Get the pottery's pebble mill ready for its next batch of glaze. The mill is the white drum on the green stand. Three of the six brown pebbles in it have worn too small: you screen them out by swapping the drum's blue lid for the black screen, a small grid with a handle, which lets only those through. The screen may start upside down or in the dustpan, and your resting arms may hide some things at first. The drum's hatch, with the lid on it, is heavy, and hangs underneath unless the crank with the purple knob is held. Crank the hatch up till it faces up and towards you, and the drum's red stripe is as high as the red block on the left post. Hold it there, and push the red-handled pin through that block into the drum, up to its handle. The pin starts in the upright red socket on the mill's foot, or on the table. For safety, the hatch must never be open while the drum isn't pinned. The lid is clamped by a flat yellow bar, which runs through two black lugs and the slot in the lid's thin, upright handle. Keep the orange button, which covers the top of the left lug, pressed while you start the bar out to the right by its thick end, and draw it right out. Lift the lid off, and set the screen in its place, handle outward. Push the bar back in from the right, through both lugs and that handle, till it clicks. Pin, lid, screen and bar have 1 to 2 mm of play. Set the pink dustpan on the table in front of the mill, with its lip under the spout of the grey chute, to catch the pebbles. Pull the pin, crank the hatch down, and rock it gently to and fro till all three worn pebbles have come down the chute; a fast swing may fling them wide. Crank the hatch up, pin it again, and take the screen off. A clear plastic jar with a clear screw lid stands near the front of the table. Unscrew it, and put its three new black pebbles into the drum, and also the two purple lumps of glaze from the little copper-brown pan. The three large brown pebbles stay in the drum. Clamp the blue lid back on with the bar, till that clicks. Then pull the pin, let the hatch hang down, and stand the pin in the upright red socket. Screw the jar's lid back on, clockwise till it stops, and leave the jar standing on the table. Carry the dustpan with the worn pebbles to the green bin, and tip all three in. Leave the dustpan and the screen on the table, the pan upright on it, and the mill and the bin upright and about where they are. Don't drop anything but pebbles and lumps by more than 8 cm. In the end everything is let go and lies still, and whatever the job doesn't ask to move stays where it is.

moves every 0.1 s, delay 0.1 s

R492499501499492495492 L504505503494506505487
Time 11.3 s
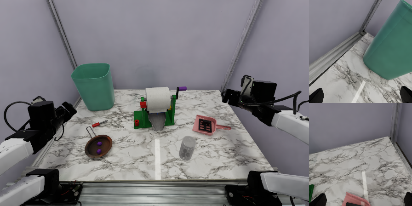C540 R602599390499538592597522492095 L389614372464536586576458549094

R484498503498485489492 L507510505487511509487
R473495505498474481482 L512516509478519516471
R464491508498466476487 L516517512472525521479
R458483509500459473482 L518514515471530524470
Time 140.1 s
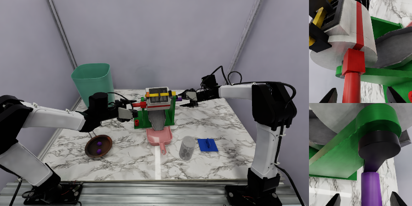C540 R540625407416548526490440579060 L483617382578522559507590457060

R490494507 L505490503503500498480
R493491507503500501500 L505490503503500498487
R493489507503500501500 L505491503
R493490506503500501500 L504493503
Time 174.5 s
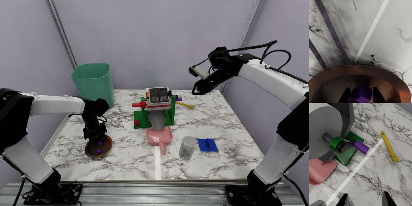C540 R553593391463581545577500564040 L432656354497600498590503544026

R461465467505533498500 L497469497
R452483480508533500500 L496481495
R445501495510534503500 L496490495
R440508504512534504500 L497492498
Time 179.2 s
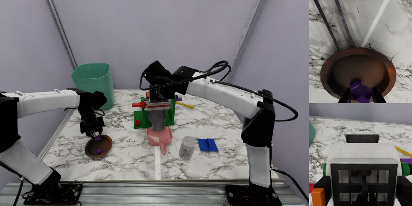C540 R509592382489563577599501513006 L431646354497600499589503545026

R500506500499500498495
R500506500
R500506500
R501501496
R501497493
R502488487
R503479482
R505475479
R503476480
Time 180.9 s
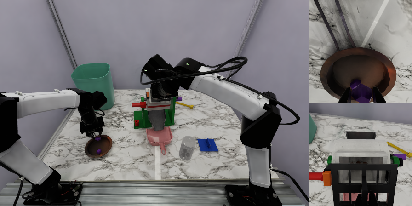C540 R511585376490565575599499514006 L431646354497600499589503545026

R499497500
R499498500
hold
hold
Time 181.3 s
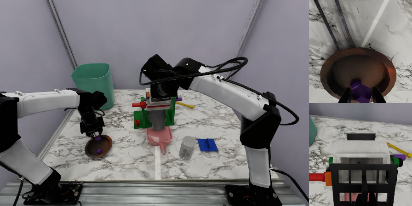C540 R510585376491564576599499513006 L431646354497600499589503545026

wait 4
R516498498497500500495 L515487501507502502490
R532496497495501500495 L531474503514504505490
R557492494490501500495 L549457505524507507490
R578485491486502501495 L560443510531507508490
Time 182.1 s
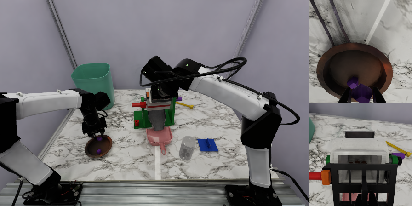C540 R513587375492566575599497513006 L436644353494600503591504541026

R591481491484502503495 L560437513536505509490
R593487488483500502495 L557436514537502510490
R581517491480498500495 L554439514537501512490
R568543495477496498495 L552442515537500513490
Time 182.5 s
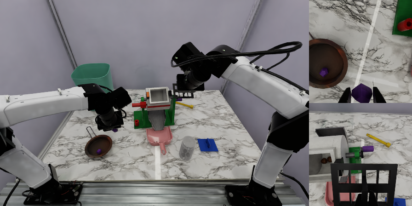C540 R540580376496574567600501505006 L459625355491593536596498528026

R549567503477495498495 L551443516537501514490
R533577509478494500495 L551439516538502514490
R522576513482494504495 L553438518539502513490
R518571517486495507495 L555439519539503513490
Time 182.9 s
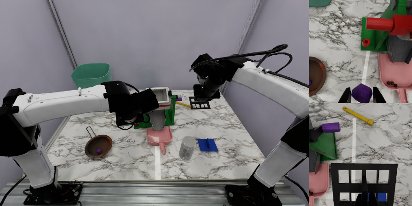C540 R560600378504588547600495501006 L481609358486575564598499521026

R518570520487495507495 L557452527535502510490
R518573522487496506495 L560462535531502508490
R517575522487496505495 L554476543524501506490
R517574520487496505495 L548486546520501505490
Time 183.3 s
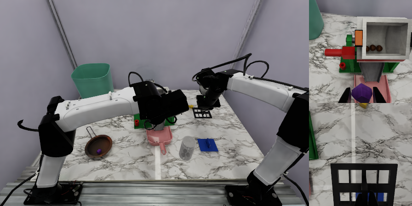C540 R569622384504594533600496500006 L503597365487553584599498517026

R511562514491495506495 L528494545514500505490
R505550509494495506495 L511498546511499504490
R498538503498495506495 L500498543508499503490
R496532501499496505495 L498498541507499501490
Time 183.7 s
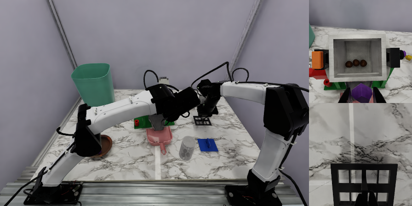C540 R575640389504597524600496500006 L512599378486544588599501515026

R496527499499496505495 L498497535506500499490
R497524498499497504495 L498497535505500498490
R497522496499497504495 L495499532504499498490
R498521495498497504495 L495500525503498498490
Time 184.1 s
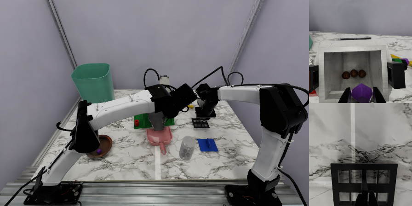C540 R574647390502597525600498501006 L512600385486541590599502515026

R498517495498497504495 L500496511503500498490
R498513495497497504495 L505493502503502498490
R498510494497497503495 L506494500502502498490
R499509493497497503495 L505492499502502498490
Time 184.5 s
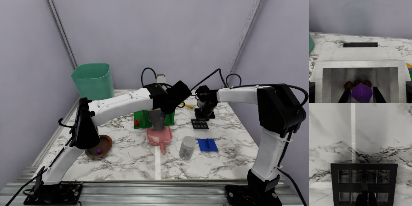C540 R574649390502597525600498501006 L509602391483541590598502517026

R499509493497498503495 L504489499502501497490
R499508493497498503495 L503490498502501498490
R499507493497498503495 L501491498
R500505495498499502495 L500492499
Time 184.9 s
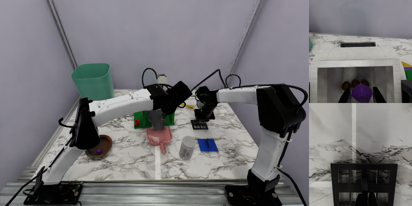C540 R573650390501597525600499502006 L511602391485540590599502516026

R501504496 L498492500
R501504496 L497493500
R500504496 L498495500
R500504496 L498497501
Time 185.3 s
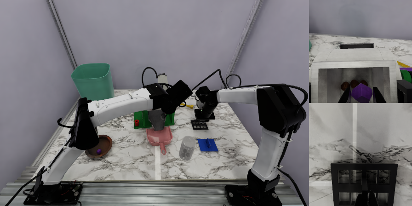C540 R573650389500597524600499503006 L511600391486540591599500515026

R501504496
R501504496
R501504496
R500501498 L499500501500499500504
R500498499500500501495
L499500501500499500514
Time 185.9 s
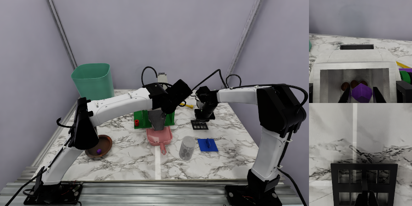C540 R573650389500597524600500503006 L511599391486539591599500515026

L499503500500499501511
L499506500499500502509
L499506500
L499505501
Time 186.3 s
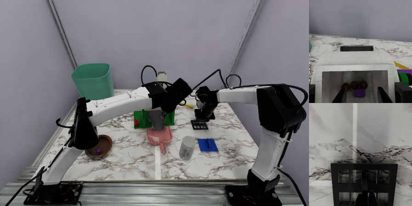C540 R573650389500597524600500503006 L511598391486539591599499515037

L500505500
R500498499500500500514 L500505500
R500499499500500500514 L500505500
R500498499500500500513 L500505500
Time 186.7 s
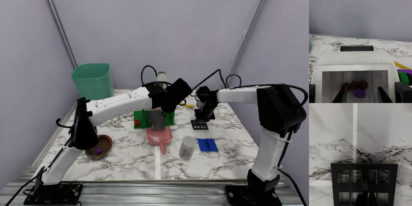C540 R573650389499597524600500504012 L511598391486539591599499515037

R501498500 L500505500
R501497501 L500504500
R501497501 L500503500
R501497501501501500520 L501499494
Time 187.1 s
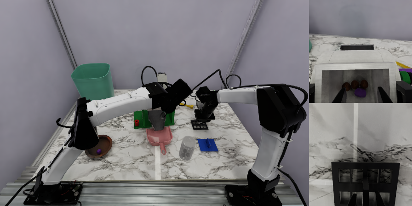C540 R573651389499597524600500504019 L511599390486539591599500515037

R501497501501501500520 L502496488
R501497501501500500512 L503492480
R501498501 L505487472
R500491500 L504482462501499497500
